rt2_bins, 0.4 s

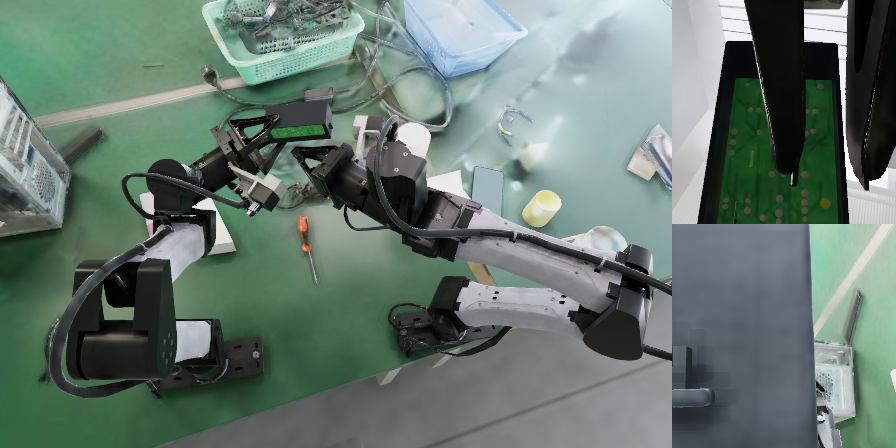R 228 15 320, 74 65 -15, 2 -25 -97, 9. L 280 46 325, 36 -90 25, 4 -25 -97, 41. Camera -197 41 865, 47 -10 -88, -16 -99 2

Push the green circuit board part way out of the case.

0 139 133 123 127 129 128 232 128 128 128 128 128 128 178
